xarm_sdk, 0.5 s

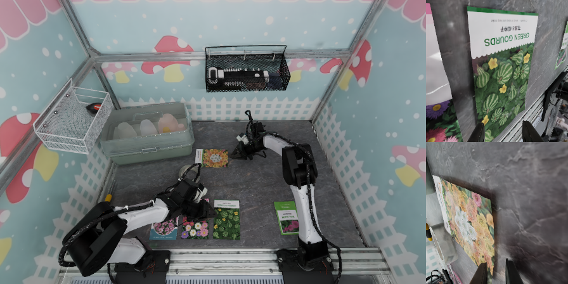R 473 -64 23, 2 76 -64, -2 -64 -77, 16. L 156 47 50, -2 -73 -68, 0 -68 73, 33. Camera -119 43 881, 63 0 -78, 0 -100 0
right.set_servo_cartesian([473.1, -63.9, 22.7, -130.1, -0.1, -1.5])
right.set_gripper_position(140)
left.set_servo_cartesian([156.2, 46.6, 49.9, 132.7, 0.7, -0.6])
left.set_gripper_position(289)

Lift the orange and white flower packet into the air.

right.set_servo_cartesian([468.6, -60.5, 11.2, -130.4, 1.3, -1.5])
right.set_gripper_position(144)
left.set_servo_cartesian([156.1, 46.7, 49.8, 132.7, 0.7, -0.7])
left.set_gripper_position(292)
